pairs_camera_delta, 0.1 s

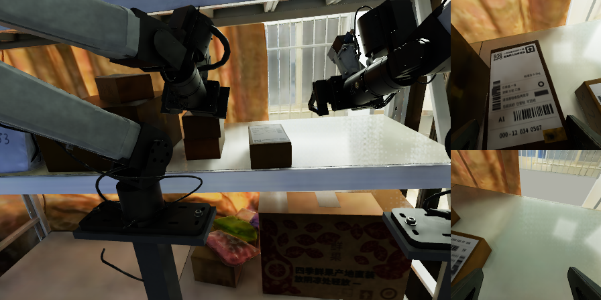R 235 -104 571, -15 9 98, 97 -15 16, 92. L -56 -91 589, 10 21 97, 99 10 -13, 91. Camera 236, -9 -93 -35

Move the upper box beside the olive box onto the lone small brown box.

R: rotation rx=+0.0 ry=+0.1 rz=+0.0 grip=+1 | L: position x=+2 y=+5 z=+5 rotation rx=+0.1 ry=+0.5 rz=+0.2 grip=+1
